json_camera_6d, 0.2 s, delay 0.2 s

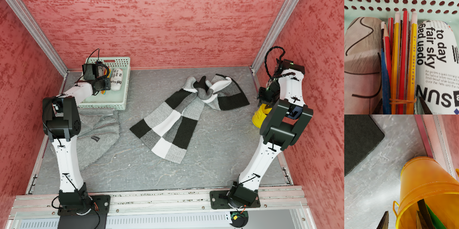R 427 -41 896, 0 48 88, 93 32 -18, 31. L -372 -175 1056, -1 -22 97, 100 -2 1, 36. Camera 868, 0 -51 -86
{"right": {"position": [0.427, -0.041, 0.896], "rotation": [0.366, -0.819, 0.442, 0.931, 0.320, -0.178], "gripper": 0.031}, "left": {"position": [-0.372, -0.175, 1.056], "rotation": [-0.018, -0.975, -0.223, 1.000, -0.020, 0.010], "gripper": 0.036}}

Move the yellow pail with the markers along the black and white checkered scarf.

{"right": {"position": [0.424, -0.032, 0.907], "rotation": [0.358, -0.799, 0.484, 0.934, 0.312, -0.175], "gripper": 0.012}, "left": {"position": [-0.372, -0.175, 1.056], "rotation": [-0.018, -0.975, -0.222, 1.000, -0.020, 0.010], "gripper": 0.030}}
